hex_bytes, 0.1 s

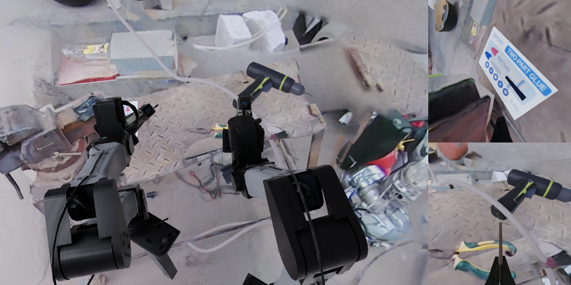R 75 687 481, 4 46 89, 100 -4 -3, 3. L -276 716 490, -32 67 67, 54 71 -45, 0. Camera 771, 0 85 53, 100 0 0

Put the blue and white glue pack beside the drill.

80B7FF7F87FF7F47FCFFF7E380080A80F81680AFFF
